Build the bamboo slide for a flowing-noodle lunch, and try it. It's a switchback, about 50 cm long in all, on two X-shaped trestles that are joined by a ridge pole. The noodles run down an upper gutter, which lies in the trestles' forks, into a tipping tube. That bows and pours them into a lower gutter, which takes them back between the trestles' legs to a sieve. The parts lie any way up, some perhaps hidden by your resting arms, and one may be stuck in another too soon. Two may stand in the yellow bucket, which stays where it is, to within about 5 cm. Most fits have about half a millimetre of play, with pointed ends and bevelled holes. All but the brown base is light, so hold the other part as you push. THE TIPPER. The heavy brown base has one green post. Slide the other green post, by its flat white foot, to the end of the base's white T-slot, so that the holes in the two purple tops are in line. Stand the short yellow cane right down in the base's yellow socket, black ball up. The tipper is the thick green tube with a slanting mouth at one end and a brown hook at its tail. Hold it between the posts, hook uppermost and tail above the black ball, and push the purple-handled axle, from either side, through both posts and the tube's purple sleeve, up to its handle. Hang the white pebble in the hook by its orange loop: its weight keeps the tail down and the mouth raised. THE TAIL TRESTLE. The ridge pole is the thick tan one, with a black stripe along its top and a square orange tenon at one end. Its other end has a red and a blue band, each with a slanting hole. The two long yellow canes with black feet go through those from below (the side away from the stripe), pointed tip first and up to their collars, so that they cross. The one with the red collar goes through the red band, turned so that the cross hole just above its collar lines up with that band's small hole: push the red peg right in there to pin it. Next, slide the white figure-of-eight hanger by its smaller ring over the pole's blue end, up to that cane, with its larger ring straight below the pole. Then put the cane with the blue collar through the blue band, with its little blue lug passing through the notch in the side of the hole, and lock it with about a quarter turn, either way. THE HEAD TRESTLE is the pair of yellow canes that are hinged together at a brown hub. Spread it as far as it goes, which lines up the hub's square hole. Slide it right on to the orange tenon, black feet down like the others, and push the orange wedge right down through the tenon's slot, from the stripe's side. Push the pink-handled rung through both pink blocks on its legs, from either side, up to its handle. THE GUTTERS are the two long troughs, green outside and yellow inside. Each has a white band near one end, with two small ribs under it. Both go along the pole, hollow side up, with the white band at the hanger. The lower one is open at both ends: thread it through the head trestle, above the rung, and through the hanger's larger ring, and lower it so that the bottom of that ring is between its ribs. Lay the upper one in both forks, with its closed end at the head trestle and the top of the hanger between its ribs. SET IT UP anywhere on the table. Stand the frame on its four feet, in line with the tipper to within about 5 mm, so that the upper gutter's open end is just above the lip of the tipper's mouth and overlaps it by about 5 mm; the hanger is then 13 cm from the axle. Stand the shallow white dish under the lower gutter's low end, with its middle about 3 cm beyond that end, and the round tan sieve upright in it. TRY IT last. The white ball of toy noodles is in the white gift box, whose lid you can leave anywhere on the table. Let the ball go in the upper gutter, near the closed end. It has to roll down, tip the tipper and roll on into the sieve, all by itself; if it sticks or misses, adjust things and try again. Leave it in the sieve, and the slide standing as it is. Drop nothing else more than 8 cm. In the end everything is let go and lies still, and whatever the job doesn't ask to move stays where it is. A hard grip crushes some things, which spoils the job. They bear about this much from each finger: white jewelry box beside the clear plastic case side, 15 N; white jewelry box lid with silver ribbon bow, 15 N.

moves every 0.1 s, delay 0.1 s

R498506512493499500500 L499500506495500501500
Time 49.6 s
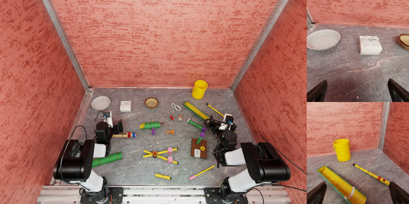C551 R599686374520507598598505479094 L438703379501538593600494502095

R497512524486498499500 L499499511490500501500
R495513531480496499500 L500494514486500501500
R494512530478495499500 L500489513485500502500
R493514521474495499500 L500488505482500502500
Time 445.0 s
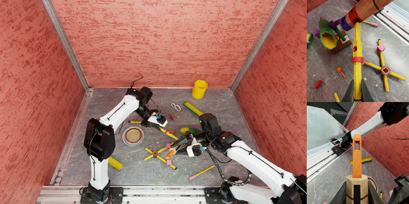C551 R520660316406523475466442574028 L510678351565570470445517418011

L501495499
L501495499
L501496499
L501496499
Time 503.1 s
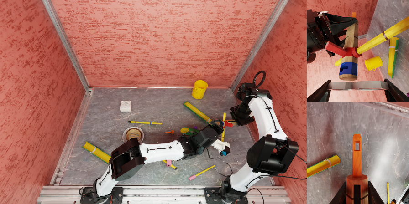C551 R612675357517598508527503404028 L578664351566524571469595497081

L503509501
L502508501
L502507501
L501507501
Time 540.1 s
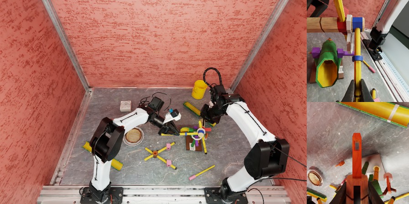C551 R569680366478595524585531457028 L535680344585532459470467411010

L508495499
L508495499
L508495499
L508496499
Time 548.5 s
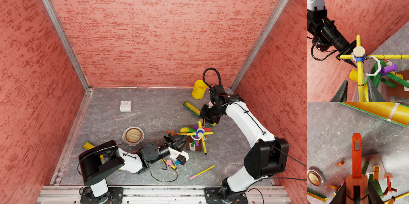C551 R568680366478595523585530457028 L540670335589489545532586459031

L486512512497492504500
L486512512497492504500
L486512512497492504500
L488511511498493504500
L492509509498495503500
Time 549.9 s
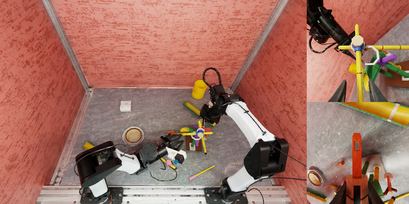C551 R568680366478595524585530457028 L536672337586493551531586459037

L477464487499501501510
L477482490496501507510
L479500493492501512506
L486523499488502518500
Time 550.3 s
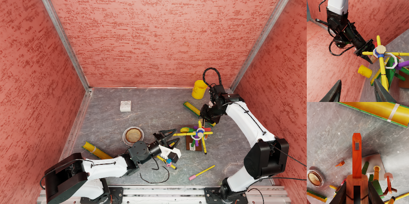C551 R568680366478595524585530457028 L527655334585487552536585462052

L491537504484502522500
L495546508481502524500
L496544509480503522500
L493537507479503520500
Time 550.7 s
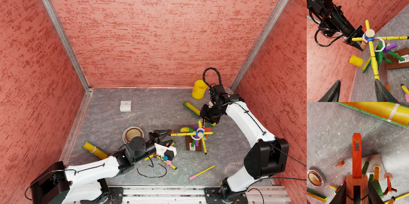C551 R568680366478595524585530457028 L521665337583514553517585450053

L491534504478503518500
L488532500477502517500
L486532497476502516500
L483530493475502516500
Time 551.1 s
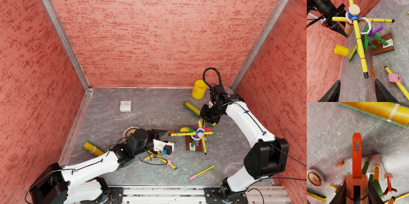C551 R568680366478595524585530457028 L517674340579536550505577437053

L480528491474501515500
L479526487473501514500
L478526485472500513500
L480527483471500512500
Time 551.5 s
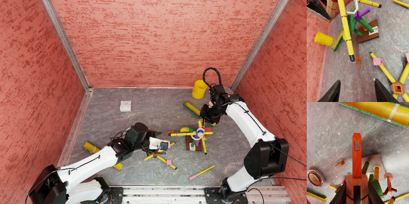C551 R568680366478595524585530457028 L509681339571557542497562422054

L482528482471499511500
L486531483470499510500
L489531484471498509500
L495521488478499506500
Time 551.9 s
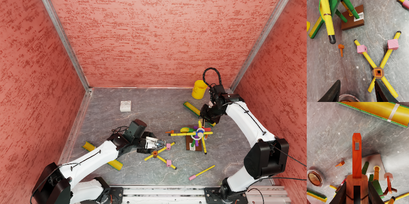C551 R568680366478595524585530457028 L502690337561574528494540409054

L497517489480499504500
L500513491482499503500
L500513493483498503500
L501511493486499502500
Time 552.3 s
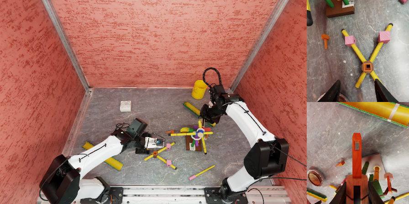C551 R568680366478595524585530457028 L499697335555582517495523403054

L502508493487499501500
L502506494488499500500
L503505495488499500500
L503506495488499500500
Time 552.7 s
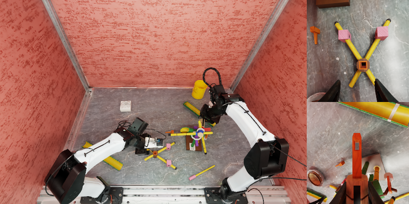C551 R568680366478595524585530457028 L497701334551585510496514401054

L503506494488499500500
L503505494489499500500
L504502495491500500500
L505499496493500499500
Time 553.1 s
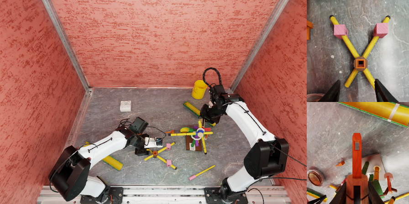C551 R568680366478595524585530457028 L496704333549587505498507400054

L506498497495500498500
L505498496495500498500
L505498496495500498500
L504498497496501499500
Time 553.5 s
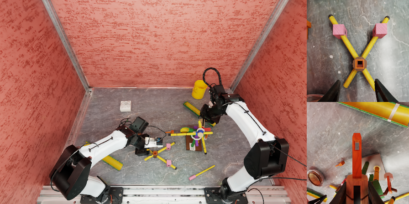C551 R568680366478595524585530457028 L497704332549587503498505400054

L503499498497501499500
L501500498
hold
hold
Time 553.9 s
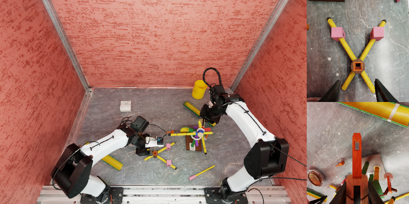C551 R568680366478595524585530457028 L498703332551586500498502400054

hold
hold
L505509500
L510517499
L509517499
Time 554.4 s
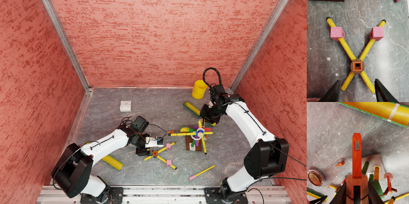C551 R568680366478595524585530457028 L498704332551586500498501400054

L509520498
L508519499
L508520500
L506515499
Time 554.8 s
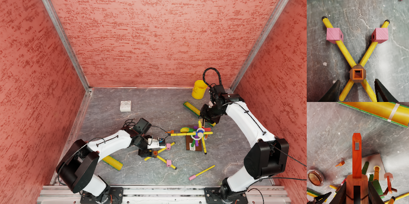C551 R568680366478595524585530457028 L501709332551586499498500400054

L505513500
L504512500
L504514499
L503516498
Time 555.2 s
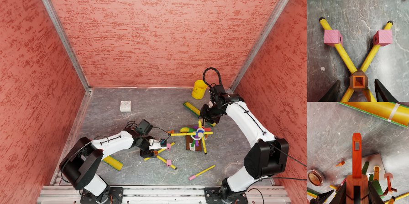C551 R568680366478595524585530457028 L503711332552586499498500400054

L503515499
L502515499
L501512500
L500509499
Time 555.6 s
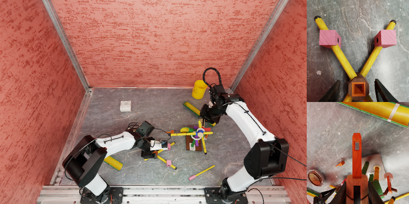C551 R568680366478595524585530457028 L504714332552586499498500400054

L499507499
L498506499502500502482
L498507498502500502482
L498507498502500502489
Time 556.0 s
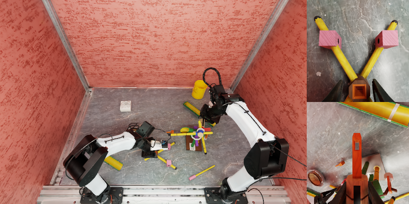C551 R568680366478595524585530457028 L504715332552586500498501400037

L498506498
L499503500
hold
L500500500500500500493
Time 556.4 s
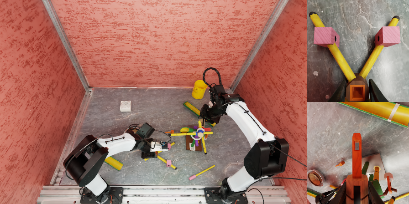C551 R568680366478595524585530457028 L504716332551586501498502400036

L500500499500500500493
hold
hold
hold
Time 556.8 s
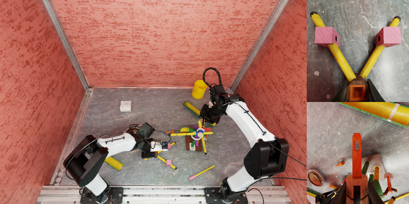C551 R568680366478595524585530457028 L504716332551586501498502400030

hold
L499500499499500500470
L499500499499500500470
L499500499499500500471
hold
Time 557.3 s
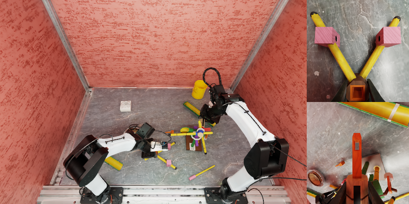C551 R568680366478595524585530457028 L504716332551586501498502400030

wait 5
R500497501502498498490 L498494500
R501494501503496496490 L497487502500500500490
R502491502504494494490 L497481501
R503489502505493492490 L497476502
R503490500504492492490 L495474507503501500490
R502492497503491491490 L494472513506501499490
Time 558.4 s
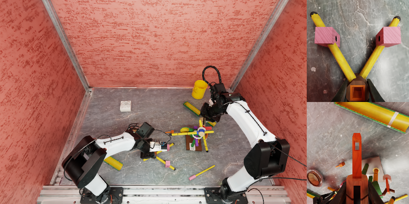C551 R569677367480594527587529461028 L502715330548588498498499400030

R501493496502489491490 L489473518508502499490
R501493496502488491490 L484476521510502499490
R501493496502486491490 L479478524511504500490
R500494496501484491490 L475478525512506501490
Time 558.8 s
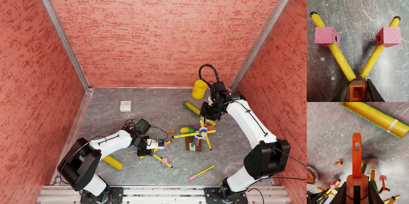C551 R569675368483594528592525471028 L497711333547588500499501400030

R500495495501483490490 L472476526513508501490
R499496495500482490490 L470474526514510501490
R500499493499480489490 L468471526514512500490
R500500492498479489490 L467468525514513499490
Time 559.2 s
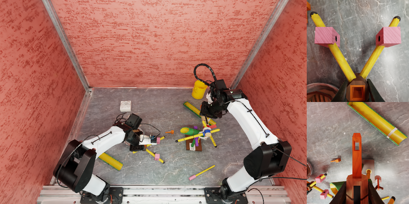C551 R569671367484594529597520487028 L486708339545589504495507400030

R500504494498484491490 L478473517511511499490
R497501498499484491490 L481471515508505497490
R495498502502483491490 L482469516505498495490
R488488511507484494490 L484465521503492493490
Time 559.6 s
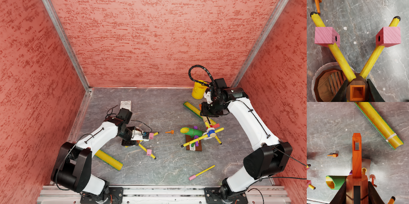C551 R568668367486595529599514503028 L477703345544590507490513401030

R484483516511486497490 L487462524503489491490
R483482519512489499490 L496463520502490491490
R483483521512491500490 L500466516500490491490
R484483521512493500490 L501469514500490491490
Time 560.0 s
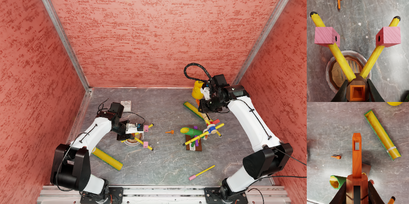C551 R565661370483591537598511517028 L472696351547587513502513401030

R483483521512493501490 L502472514500490492490
R483482521512494502490 L501474514499490492490
R482481521512494502490 L501473515499490492490
R480476522514493503490 L500473516499489491490
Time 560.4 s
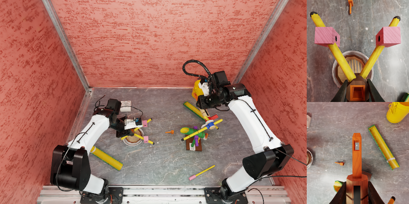C551 R561654375479586547597510524028 L471690354550585516514511402030

R477473522515493503490 L500474516498488491490
R475469523517492504490 L500477515495488491490
R473465523518492504490 L500478515494487491490
R477469521516493504490 L500481513495489492490
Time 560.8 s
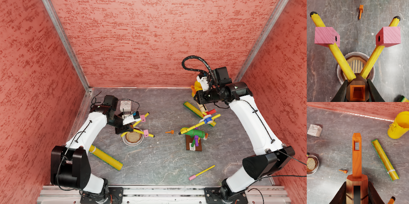C551 R556646379474579556595510530028 L470686357553583519525506403030

R476466520517493504490 L500484511494488492490
R476464519518492504490 L501485511493488492490
R476466517517492504490 L501485512494489493490
R475461517519493504490 L500485512493488493490
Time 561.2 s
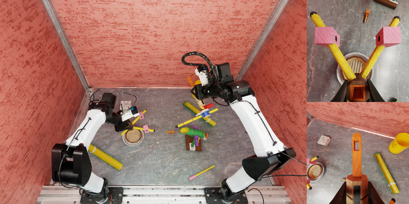C551 R551636382468569565592508537028 L469684359554582518537497407030

R474458517520493504490 L500486512492487492490
R477463516518494503490 L500487511493488493490
R475465518521495501490 L499487511492487492490
R473470520522496499490 L499486512491486492490
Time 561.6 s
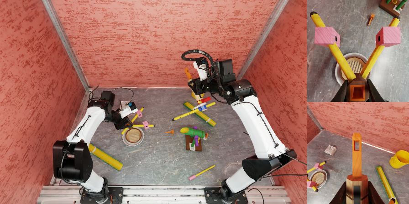C551 R546625384461557573590505544028 L468683361555581517548486413030

R469479523524498496490 L498485513489484491490
R468487526525500493490 L498485514488483491490
R469498527525504491490 L500484514488483491490
R470499525527507490490 L502482514488483491490
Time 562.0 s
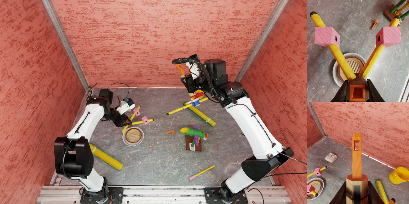C551 R536621388459545579587493550028 L467682363557581516559473424030

R471500521528510490490 L506478514488484490490
R473498516530512490490 L509474515488484490490
R476496507531514492490 L512470516487484490490
R479495500531516493490 L514467516487483490490
